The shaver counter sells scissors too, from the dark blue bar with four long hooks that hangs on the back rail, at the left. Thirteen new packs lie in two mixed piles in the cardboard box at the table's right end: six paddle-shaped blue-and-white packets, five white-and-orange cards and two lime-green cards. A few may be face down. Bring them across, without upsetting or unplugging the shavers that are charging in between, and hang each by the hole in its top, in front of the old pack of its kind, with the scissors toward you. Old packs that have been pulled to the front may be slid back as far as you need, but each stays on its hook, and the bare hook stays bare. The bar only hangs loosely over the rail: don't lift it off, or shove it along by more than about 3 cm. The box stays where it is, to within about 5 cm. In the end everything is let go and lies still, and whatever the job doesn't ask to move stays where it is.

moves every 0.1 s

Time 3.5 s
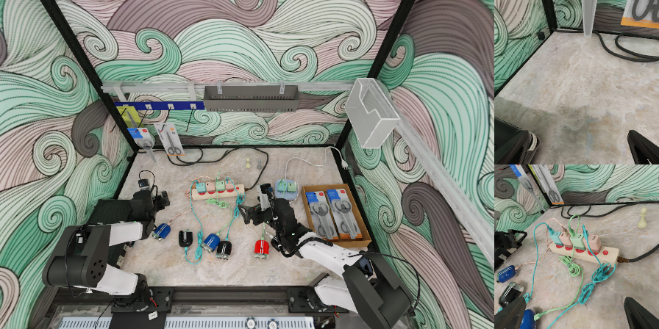C550 R503681355436532569576535555096 L396699375470546583595505532095

R500494500500500499495 L500494500
R500488500499500498495 L500488500
R503473500499500495490 L500470500503501500500
R504455501499499493490 L500451503507502500500
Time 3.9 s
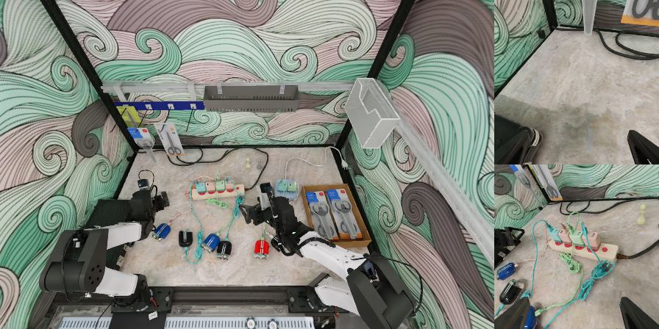C550 R503680354436536568577535553088 L396699373470548583595505532095

R513455501498501490490 L504441505511504500500
R522468499495502487490 L507443505511505501500
R529489496492503484490 L507454503509506501500
R538502495489505482490 L513459504510508502500
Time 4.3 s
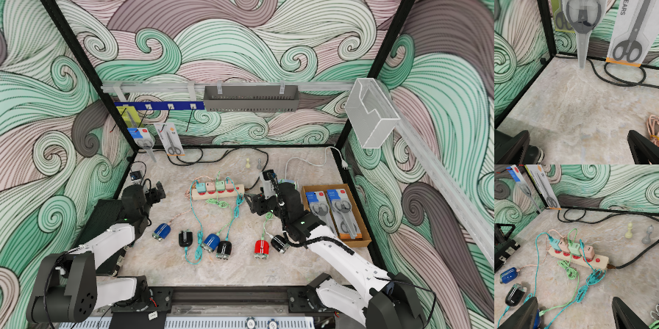C550 R508665356441542569581528552071 L398680375473536589596501528095

R544505494489506482490 L518457506512510502500
R546503495490507483490 L521456507514511502500
R547501494491507484490 L526451509516513502500
R547500494490507484490 L529447510519513502500
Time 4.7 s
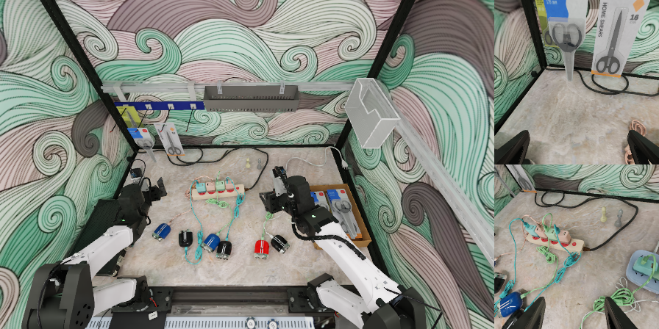C550 R522666356454557569588520542056 L403673376481528594598500519095

R547500494490507485490 L529445510520513502500
R547499494490507485493 L528445509520512502500
R547500493489507486500 L525446508519511502500
R545501493488507486500 L523447507519511502500
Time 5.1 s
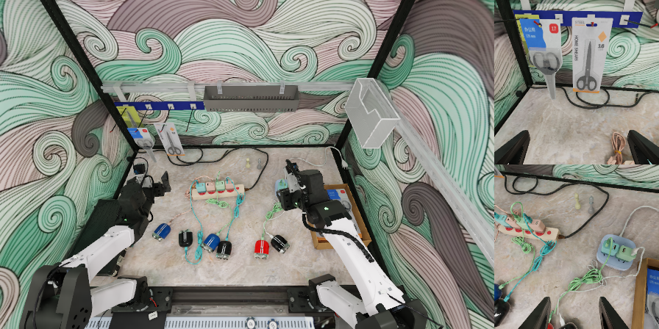C550 R534665356467566567593513533047 L410665378491518598600499510095

R546505493487507487500 L519453505516509502500
R546507493486507487500 L515460504514507501500
R546508493486507488500 L513464503512506501500
R544510493485506490500 L510470502511504501500
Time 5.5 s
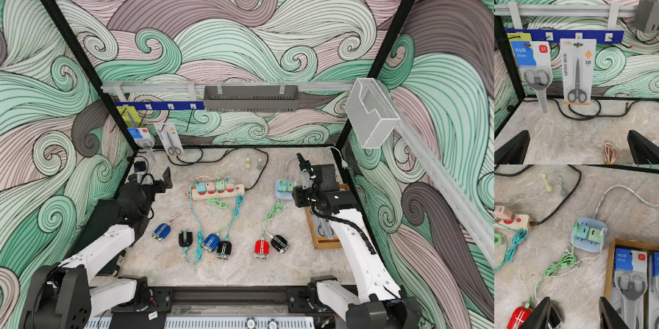C550 R551667356483578560598505521047 L414658379497509600600500503095

R544511492485505491500 L507474501509503501500
R545513492484505492500 L506477501508502501500
R530509493488503494500 L504479501507502501500
R528509493489502495500 L504480501506502500500
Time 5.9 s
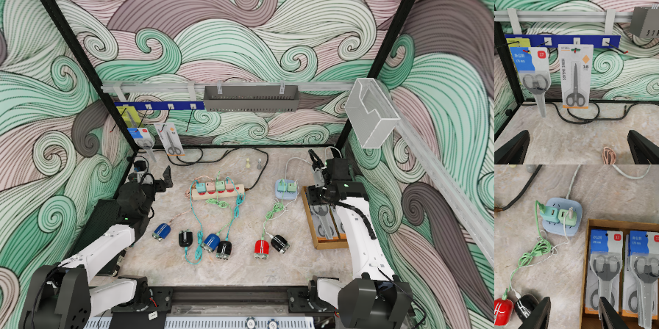C550 R564671355493587549599501513047 L415657379498506600600500502095

R531510493488502496500 L504481501506502500500
R540511495486504496500 L503482501505501500500
R532509495488503496500 L503487500504501500500
R530509494488501497500 L501492499
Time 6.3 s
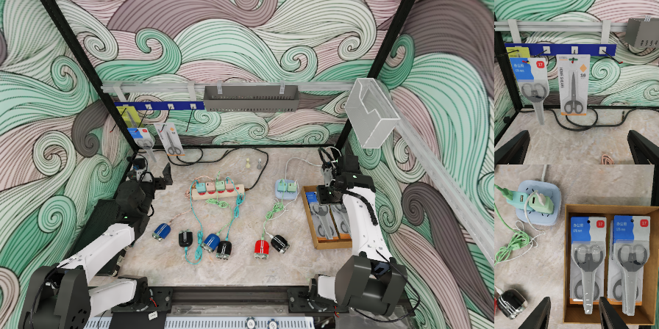C550 R575675355498592538600499508047 L415653380499502600600500501095

R532510493487501498500 L500497499
R538511494486503499500
R531510494488502500500
R524508492489500500500
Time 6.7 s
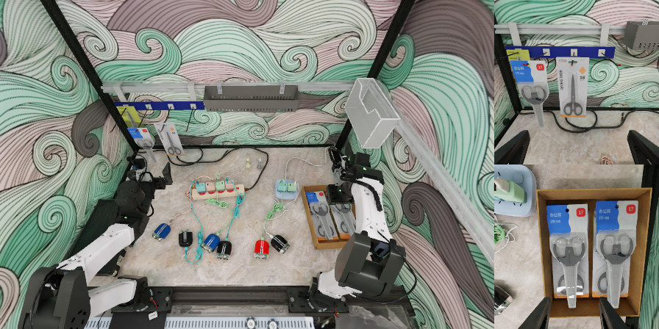C550 R585679355500596529600499503047 L416652379500501600600500500095

R520505492490499500500
R520504494491500501500
R518505494491500501500
R514505493492500501500
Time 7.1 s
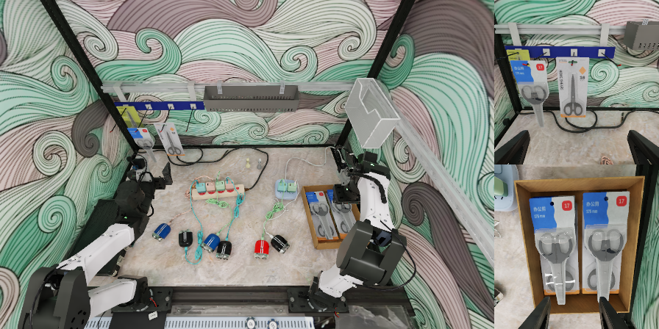C550 R592681354500598522600500502047 L416652379500501600600500500095

R510503493493499501500
R506501493494499501500
R506501494495499501500
R507501494495500501500
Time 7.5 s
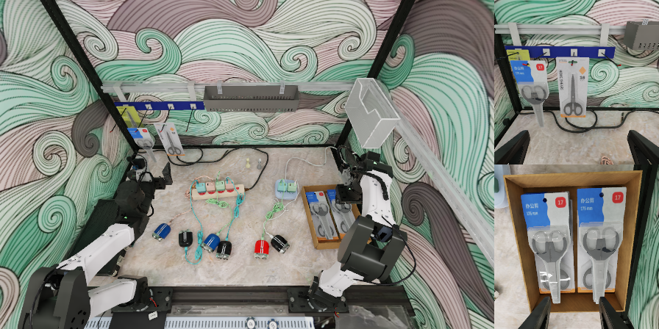C550 R595682354500598519600500502047 L416652379500501600600500500095

R508502494494500501500
R509502495494500501500
R506501495495500501500
R503500494496500501500
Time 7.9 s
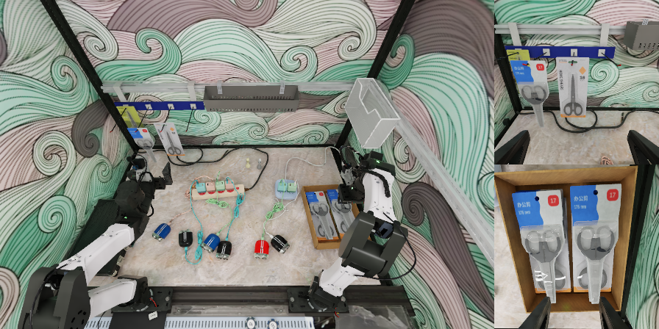C550 R597683355500599516600500501047 L416652379500501600600500500095

R501499494496499501500
R500499494497499501500
R500499495497499501500
R500499494497500501500
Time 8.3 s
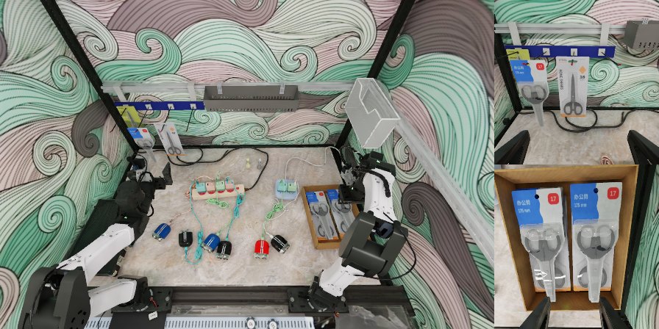C550 R597683354499599515600500501047 L416652379500501600600500500095

R500499495
R500500497
R500500498
hold
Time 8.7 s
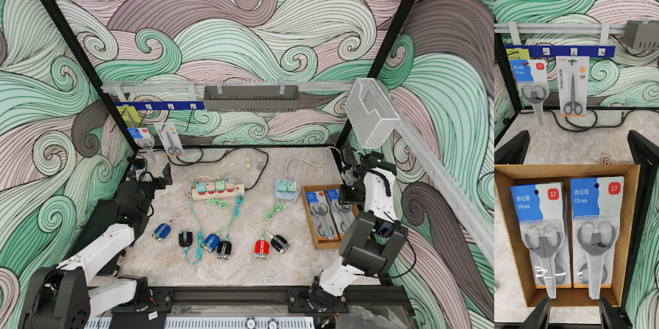C550 R597682353499599513600501501047 L416652379500502600600500500095

hold
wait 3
R502503500502500500500
R503506500504500500500
R508515498509499500500
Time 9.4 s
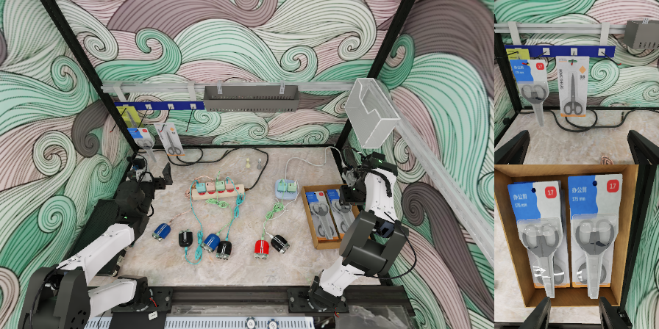C550 R599684352499599513600501501047 L416652379500502600600500500095

R510523497514498500500
R513525498521497498500
R514522504525496497500
R511512512523495496500
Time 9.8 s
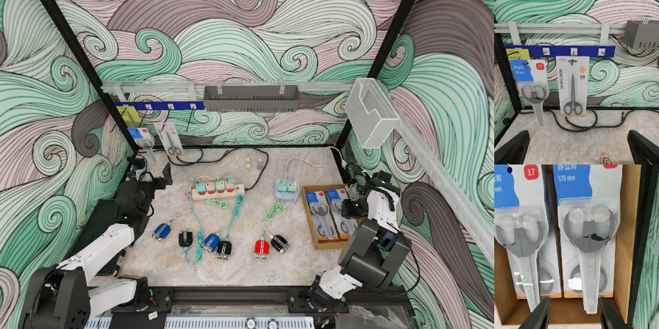C550 R602695346498597523600502500047 L416652379500502600600500500095

R510508516521494495500
R508507516519494495500
R507509511517495496500
R506506509515496497500
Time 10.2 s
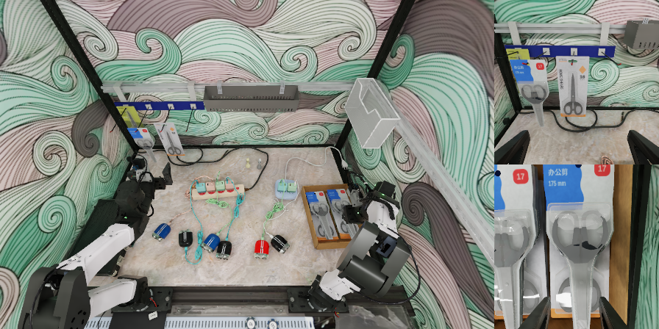C550 R605700347500594534600499502047 L416652379500502600600500500095

R504503510513497497500
R501501510512497497500
R500501509510497498500
R499502507509497498500
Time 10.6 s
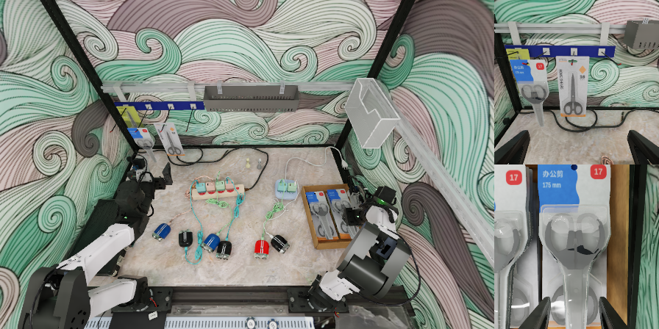C550 R607703348502591540600497504047 L416652379500502600600500500095

R500502506508498499500
R498503505507498499500
R497502505506498500500
R497500505505498500500
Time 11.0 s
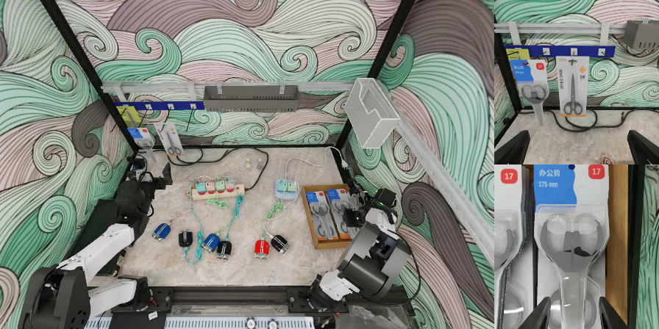C550 R607704348502590543600495504047 L416652379500502600600500500095

R496499505505498500500
R496499504504499501500
R495499504504499501500
R495499503504499501500
